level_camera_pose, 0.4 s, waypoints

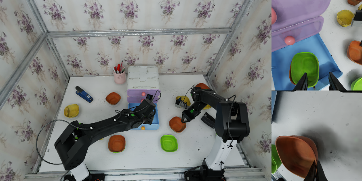R 298 838 446, -35 93 -13, 75 36 56, 4. L 69 738 442, 33 72 61, 91 -6 -42, 39. Camera 877, 0 77 64, 100 0 0
R575709362465593487575536556004 L517685361533572561591494458039

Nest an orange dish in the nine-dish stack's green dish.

R572687359463593500589535529000 L517685361533572561591494458040
